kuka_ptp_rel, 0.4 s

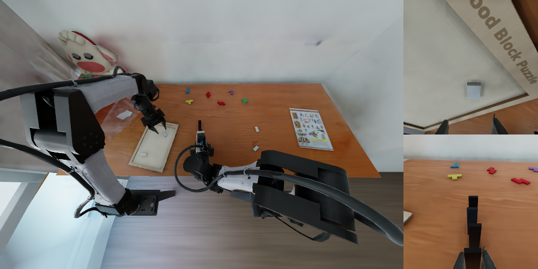R joints 70 119 46 43 62 26, 282 26 63, 97 8 -24, 9 -100 1, 14. L joints -7 122 92 -75 13 -43, 331 229 52, -27 -19 -94, 60 -80 -2, 37. Camera 68 15 564, 42 1 -91, 1 -100 -1

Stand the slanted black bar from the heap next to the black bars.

R: PTP_REL {A1 -0.08, A2 0.25, A3 0.03, A4 0.25, A5 -0.06, A6 -0.04}
R: GRIP(0.0)
L: PTP_REL {A1 -0.10, A2 -0.01, A3 -0.07, A4 0.06, A5 0.04, A6 -0.06}
L: GRIP(35.8)
